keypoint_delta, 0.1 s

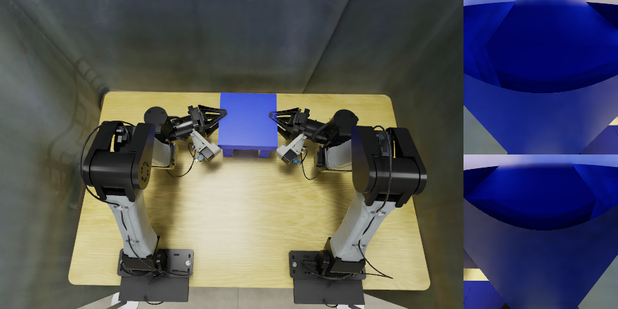R 114 667 345, -94 0 33, -1 -100 -1, 30. L -26 667 353, 95 0 31, 0 100 1, 30. Camera 781, 0 94 33, 100 0 0

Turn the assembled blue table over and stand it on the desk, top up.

R503506504501530501501470505 L501508498499533500499473505
